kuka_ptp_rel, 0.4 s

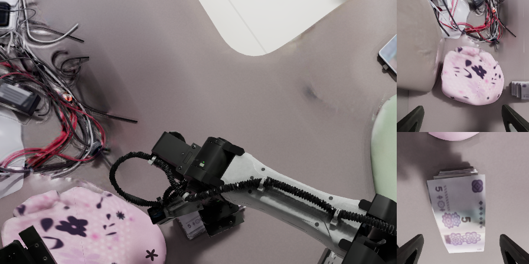R joints 28 92 69 -68 0 -56, 244 -68 99, 0 -1 -100, 99 -10 0, 93. L joints 13 78 99 -83 7 10, 283 245 305, 48 -2 -88, 1 -100 2, 94. Camera 113 32 950, 29 -17 -94, -50 -87 0

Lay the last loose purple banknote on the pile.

R: PTP_REL {A1 -8.67, A2 -3.12, A3 10.63, A4 -13.27, A5 -0.13, A6 -9.09}
R: GRIP(93.9)
L: GRIP(94.0)
